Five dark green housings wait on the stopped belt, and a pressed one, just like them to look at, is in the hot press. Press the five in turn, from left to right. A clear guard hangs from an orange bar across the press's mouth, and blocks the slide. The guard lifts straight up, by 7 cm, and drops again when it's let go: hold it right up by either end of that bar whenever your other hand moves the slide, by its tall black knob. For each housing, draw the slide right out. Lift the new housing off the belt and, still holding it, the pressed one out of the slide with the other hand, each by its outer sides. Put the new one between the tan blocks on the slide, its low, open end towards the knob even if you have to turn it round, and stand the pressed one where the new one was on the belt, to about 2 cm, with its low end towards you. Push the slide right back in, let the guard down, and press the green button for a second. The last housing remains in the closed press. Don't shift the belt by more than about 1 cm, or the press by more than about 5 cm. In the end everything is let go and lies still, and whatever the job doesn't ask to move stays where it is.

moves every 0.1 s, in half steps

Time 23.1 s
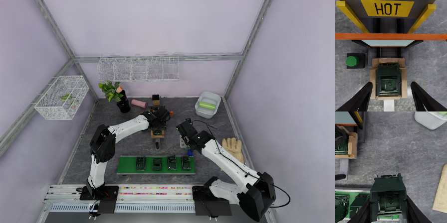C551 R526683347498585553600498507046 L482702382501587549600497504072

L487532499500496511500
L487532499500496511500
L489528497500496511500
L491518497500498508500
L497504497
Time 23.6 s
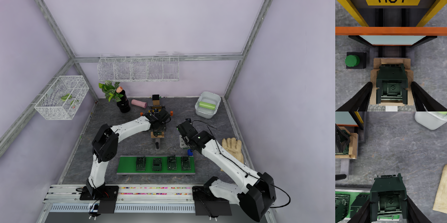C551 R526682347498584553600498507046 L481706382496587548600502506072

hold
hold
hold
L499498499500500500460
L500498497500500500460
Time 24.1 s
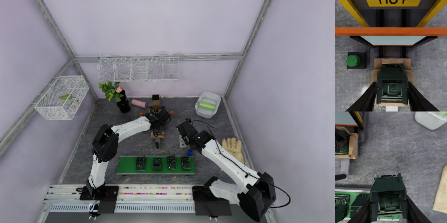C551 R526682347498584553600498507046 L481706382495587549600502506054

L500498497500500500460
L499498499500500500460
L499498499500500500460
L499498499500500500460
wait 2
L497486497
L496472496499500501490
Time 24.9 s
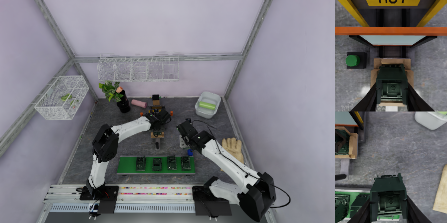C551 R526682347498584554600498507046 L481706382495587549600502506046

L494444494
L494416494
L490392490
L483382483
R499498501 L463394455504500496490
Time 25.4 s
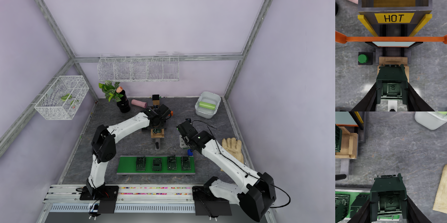C551 R526682347498584554600498507046 L480695380494588548600504506046

R499498504503502500490 L446406433507502493490
R482498521 L417436396506502494490
R465498536506504503490 L401458378503502497490
R431504561506504503490 L393476367501500499490
R400502582506504506490 L391482365501500499490
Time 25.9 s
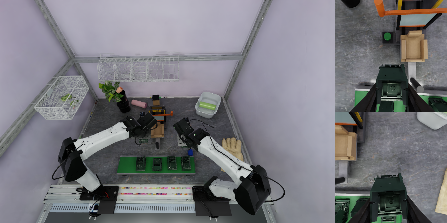C551 R522685351500585552600496507046 L460687356494588547600505503046

R372500602506504506490 L390484367
R362504609506504506490 L388486368503500500490
R360508609504504504490 L406486385504500499490
R364512605504504504490 L421490400504498496490
R374510595504504504490 L453508434504498493490
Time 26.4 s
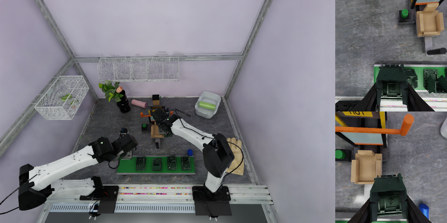C551 R498688370499586551600497507046 L443685332498587549600503500046

R386510585504504504490 L477526458506500491490
R416512560 L493548482504498493490
R438516543503502500490 L506558497504498493490
R468524519 L507558507504496493490
R485530507 L509554508506498494490
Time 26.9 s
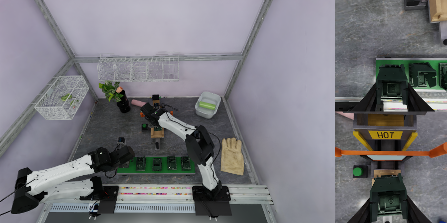C551 R482690383497584554600499507046 L437696325497588548600503500046

R490536502 L507536507506498494490
R490544502 L506522506504498496490
R492548500 L510504507504498496490
R490546502 L511496508504500496490
R489540503 L509494508
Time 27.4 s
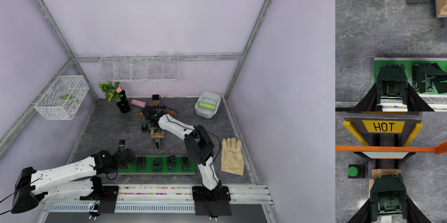C551 R482695383497584553600499507046 L437702325497588548600503500046

R489536503 L507494507
R489528503 L506494506
R490526502 L506494506
R492524500 L504496504
R493524499 L504496504
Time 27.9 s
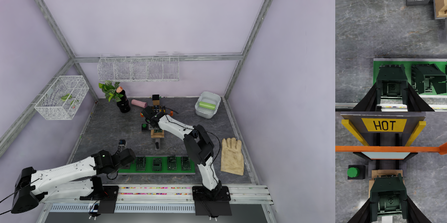C551 R481696383497584554600500507046 L437702325498587549600503500046

R493524499 L503496503
R493524499 L503496503
R493522499
R496514499
R499504501 L501496501
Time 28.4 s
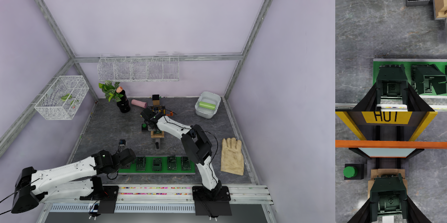C551 R480700383498585553600498506046 L437702325497587549600503500046

L501496501
L501496501
L503496500
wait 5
R500498503503504500490
R500498506506506500490
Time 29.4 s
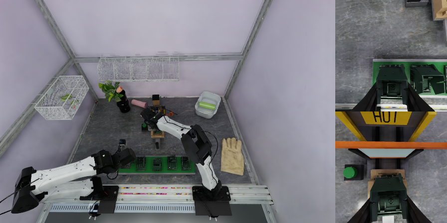C551 R481700383499584554600498505046 L438702326498587549600502500046

R499500504507508501490
R496502501507508501490
R493506496504506501490
R494510494
R497510494
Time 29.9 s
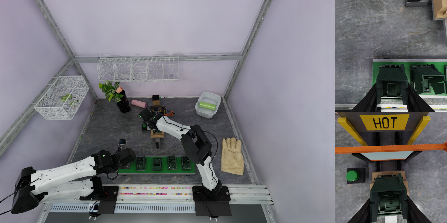C551 R480699384500582557600499502046 L438702326498587549600502500046

R500512494
R501512496
R500512494
R501510496
R500510494
R501508496
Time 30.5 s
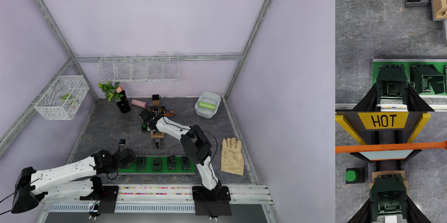C551 R480700383500582557600499501046 L438701326498587550600502500046

R500506497
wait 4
R500502500 L500502503
L501502504499500499490
R500504500 L501504504
R500508500 L501508507496502499490
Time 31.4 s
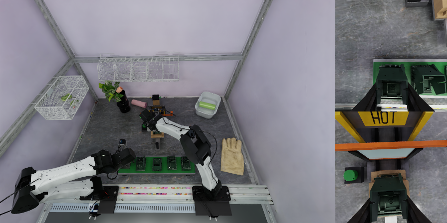C551 R480700383500582557600499501046 L437702326498587549600503500046

R500510500 L504514507
R500512500 L506518506
R500512500 L508526500
R500512500 L506532497
R500512500 L503538494
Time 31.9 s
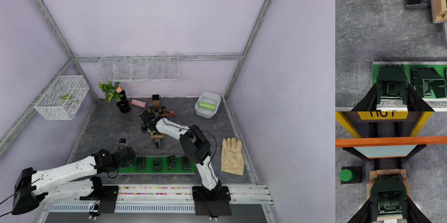C551 R480703383501582557600498501046 L438702327498586550600502500046

R499512501 L501538493
R499512501 L503536494
R499510501 L503534494
R499508501 L503532494
R499504501 L501528493
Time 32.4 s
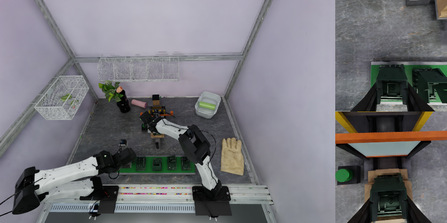C551 R480705383501582557600498501046 L438705327498586550600502500046

L501524493
L501522493
L500522492494500500490
L500522492494500500490
L500522492493500501490
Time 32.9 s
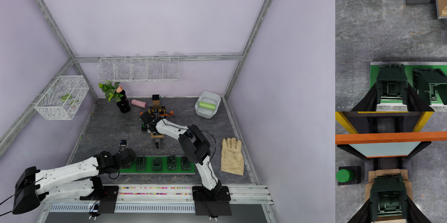C551 R480705383500582557600499501046 L438707327498587550600502500046

L500518492
L501508496
L501504499
hold
hold
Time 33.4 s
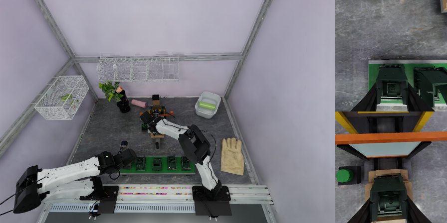C551 R480705383500582557600499501046 L438708326499588548600502499046

hold
hold
R500502500499500499515 L497500500500500500520
R500500500499500499515 L500500500500500500520
R500500500499500499514 L499500499500500500518
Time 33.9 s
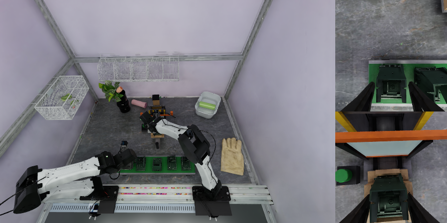C551 R480705383501582557600498501059 L438708326498588548600502499063

R500494500
R501480499 L497488497
R503468497 L497476497500500503500
R501444499 L497454497
R499420501501500501500 L499430499
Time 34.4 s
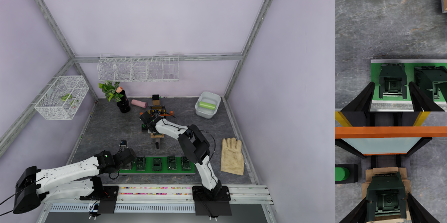C551 R480704383502583555600496501060 L437706326498588547600503499064

R497400503 L503416503
R500394500 L501414504503498500500
R497404503504484507500 L528430517513494498500
R490412507507468513500 L555444532520490497500
R510426513509440514500 L595470543528488500500
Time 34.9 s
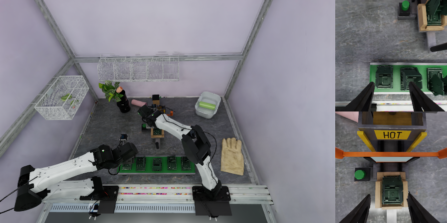C551 R478692384496583556600499509060 L444692329500585552600500501064

R530434521511418514500 L622484553534488500500
R565446530513402513490 L643494557538488498500
R575446537514392514490 L650490558541488495500
R581448543519394513494 L650486555540490491500
R580450542521400513500 L646490551537492488500
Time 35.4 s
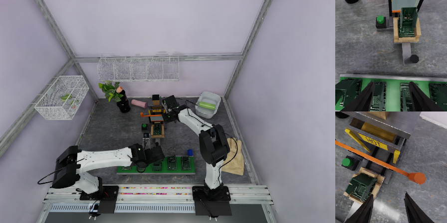C551 R500690394469582547586503552050 L472697338494576564600504504064

R564458546524420510500 L611502550528494488500
R549462550526440505500 L581512552521496490500
R506480545523458505500 L540522553515498493500
R471504536514470506500 L519526558511498497500
R452524523509478506500 L501524554510498501476
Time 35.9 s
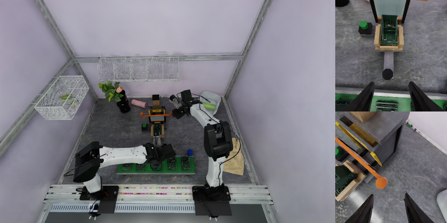C551 R510691403457579545571498570050 L484702346497571570600498506059

R449526523507484507500 L489530543506498508476
R455510520507486507492 L490524524504502510487
R462498516506488508492 L497514514504502510500
R472484514507490510500 L499506507504502507500
R477476512509492508500 L500504506504502507500
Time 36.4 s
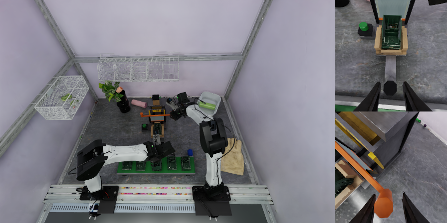C551 R506698405456579542569499573043 L483705350496571570600499507041

R480474509509492508500 L500504506504502507500
R479474507507492510500 L499504504504502507500
R480474506506492508500 L499502504504500504500
R480476506506492508500
R484478504507492507460
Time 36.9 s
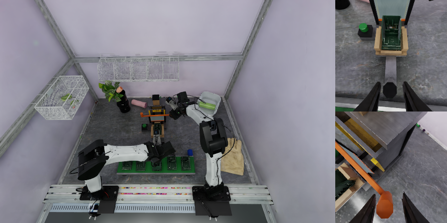C551 R505696406454578543567499574031 L483706351494570571600501507041

R487486502504494504460
R496492501503498503481
R499492504504498501483
R499492504504498501483
R499492504504498501483
R499492501501498501490
R500494500
R501480493497500500490
R504468487493500499490
R503436486493500499490
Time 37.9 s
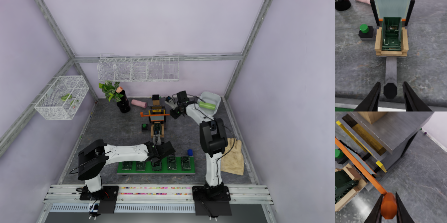C551 R504693406453578542566500575018 L483705351494569572600502507041

R504412484493500499490
R501400493497500500490
R499394499501502504490
R499418501504502504490
R497442506506502506490
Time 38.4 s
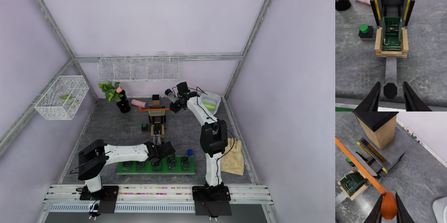C551 R504679406453578541565499576018 L483705351494569572600502507041

R497466506504502504490
R497474506504502504490
R497478506504502504490
R497478506504502504490
R497478506504502504490
R497478506504500504490
R497478506504502504490
R497480506504502504490
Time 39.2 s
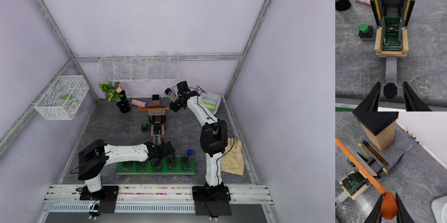C551 R504677406453578541565499576018 L483705351494569572600502507041

R497478506504500504490 L500502500499500501460
R497480506504500504490 L500500500499500501460
R497480506504500504490 L503500500500502500481
R496480504506500506490 L503500500499502499481
R494480506506500506490 L503500500499500499481
R494480506506500506490 L509500503499504499490
R493482504504500504490 L514500503500506497490
R494482506506500506490 L517500531499508496490
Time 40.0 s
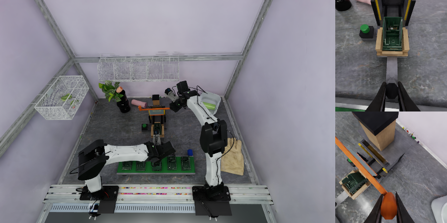C551 R504677406453579541565499576018 L482705351494569572600502507020

R496482504504500504490 L522500561499510496490
R496482504504500504490 L518500602499510496490
R494482503504500504490 L515502627497510497490
R494482503504500504490 L510502639499510499490
R496482504504500504490 L506504637497508500490
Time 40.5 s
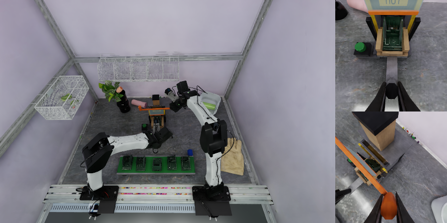C551 R504677406453579541565499576018 L481705372494570571600502508020

R496484504504500504490 L501506616497506500490
R496484504504500504490 L500506598500504500490
R496484504504500504490 L499506566
R496484504504500504490 L499506550
R494484503504500504490 L499508535
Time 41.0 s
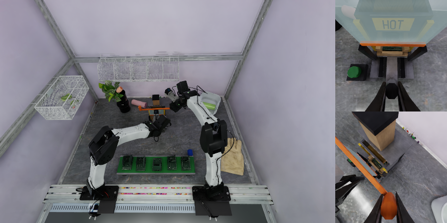C551 R504677406453579541565499576018 L481705388494570571600501507020

R494484503 L499508527
R496484504 L499508518
R496484504 L499508518
R496484507507500504490 L499508518
R494482509507500504490 L499508518
R493496516511500506490 L499508513499502501531
R490508521516500507490 L499506510500502500531
R490540518516500507490 L491502497497500503525
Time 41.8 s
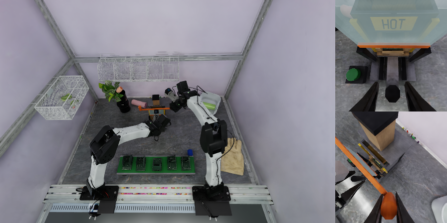C551 R504677406453578542566499575018 L480707389493570571600503507049

R490572518514500506490 L490490485496500504500
R494600511509498503490 L488460469496500504500
R497628503500498497490 L490432456
R499630501494498492490 L512396462507504490500
R499624499490498490490 L535366476518508479500
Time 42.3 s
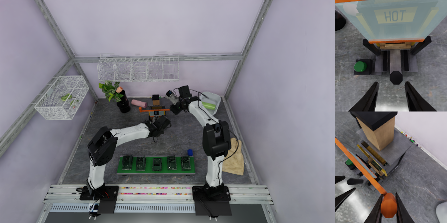C551 R504681406449573546566499575018 L479705383491573568600508505049

R499610499490498490490 L520384505527518473500
R499608499490498490490 L496416527531528474500
R499606499490498490525 L447462537528538483460
R500606497490498490525 L417486550530542490460
R503608494489498486520 L406496553530536493470
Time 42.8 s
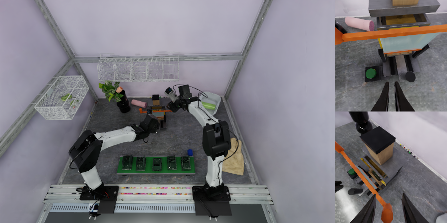C551 R500675410442562553565496576041 L468701385507567574600500491006

R527646467470502471500 L411492553532530493491
R536664454460506466500 L451492541531524491500
R541662456459506465500 L481496531527518490500
R539640460463508469500 L509500523523514491500
R535596464471506475500 L519516518517510491500
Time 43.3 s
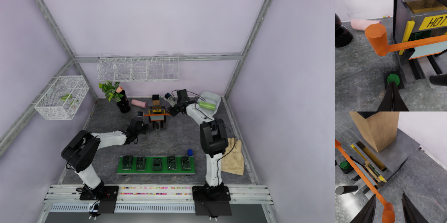C551 R500688409445569548564498577041 L455707389512561578599501483000

R528550471483506483500 L514532508508508494500
R517518480490504490500 L508538500503506497500
R510508487493502496500 L507520499503506497500
R504500490 L503520494
R500494494 L500522489496506501500
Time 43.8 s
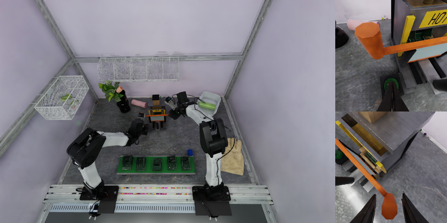C551 R504695406452577543566499575041 L457711392515557581598500482000

R499492499 L500522489496506501500
R499490501 L498524487493504501500
R499490501 L498524487493504501500
R499490501 L498522487493504501500
R499490501 L497522489493504501500
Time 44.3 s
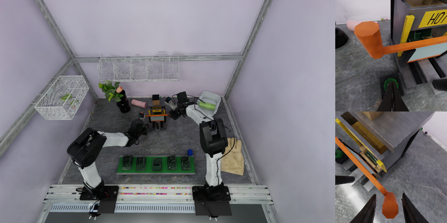C551 R504695405452577542566499575041 L457711391515556582598500482000

R499490501 L497520489493504504500
R499490501 L497518492494502503500
R499490501 L497516492494500503500
R499490501 L497516492494500503500
R499490501 L497514492494500503500
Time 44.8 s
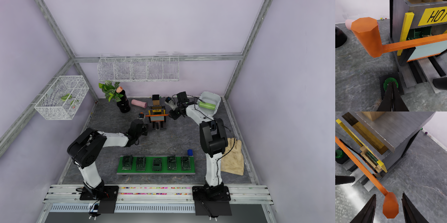C551 R504695405452577542566500575041 L457712391516556581598500481000

R499492501 L497514492494500503500
R499494501 L497514492494500503500
L497514492494500503500
L497514492494500503500
L497514492494500503500
L497514492494500503500
L488502477487500507500
L480492463482500510500
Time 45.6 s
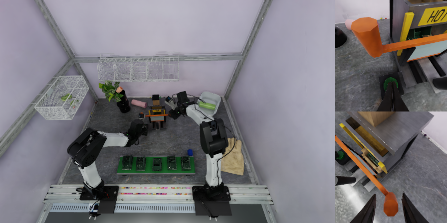C551 R503694405451576543566499575041 L457712391516557581598500480000

L492458445476514510500
R501502496 L506426433472526506500
R508492486496500499500 L511400455472546503540
R515480476493498499500 L515362493482558493540
R527456479497506497500 L499344538490562490535
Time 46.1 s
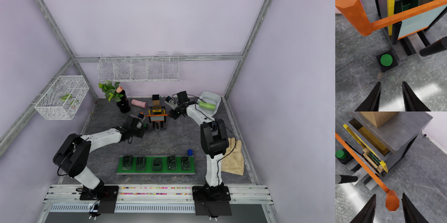C551 R504692404451576543565500576041 L454706380527578556592497460041

R537434483503512497500 L484350554494566494511
R530432490511538497500 L479370569506558500506
R520440494517560497500 L481396579514550506500
R490486473514582500500 L498438568518534504500
R457520455511594503500 L512458562524522501500
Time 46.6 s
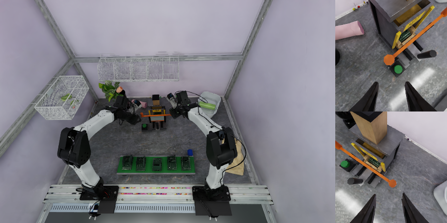C551 R504681397464572559582494557041 L448694391539582541578493438049

R433550437510598504518 L526472556525512497500
R427554434511600506518 L535474565528506497500
R427548443514588508510 L539470572531504494500
R425550454513574510500 L542462575532502493500
R446564486507554507500 L536446572535502493493
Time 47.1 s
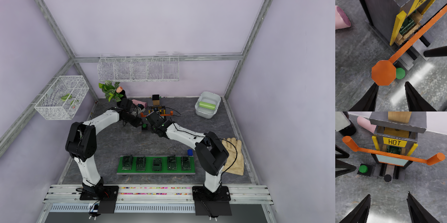C551 R480690379486570570597497523059 L450705392539586534576491435048

R463564514506536506500 L530432569537500491493
R492554545506526503500 L523422565537498491495
R502546561508520500500 L522418563537498491500
R508544564507516499480 L520420562535498493500
R512548559506514494480 L522420561535498493500
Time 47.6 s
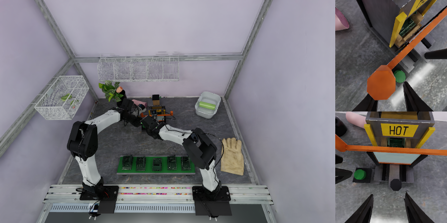C551 R478700383491570571599500512045 L451705393540585535575492435043

R512538542504510493490 L520422559535498493500
R507526530504508493500 L516432552532498493500
R506516520504506493500 L509448540525498494460
R504514518504506493500 L503460525518498496460
R506514517504506493500 L506466514513500496479
